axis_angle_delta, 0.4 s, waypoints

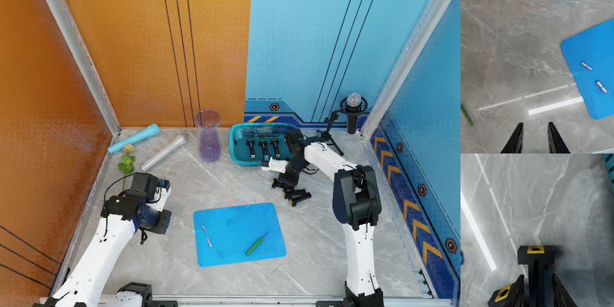R 445 -151 28, 7 25 -97, 95 -31 -1, 29. L 228 266 132, 32 -9 -94, -26 -97 0, 27. Camera -132 55 900, 64 0 -77, 0 -100 1

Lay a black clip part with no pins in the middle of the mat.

right position: 0.1 0.0 -1.0; rotation: -0.60 -0.77 -0.21 0.5; gripper: 3.0
left position: 0.0 0.0 0.0; rotation: 0.88 0.01 0.48 0.2; gripper: 2.7
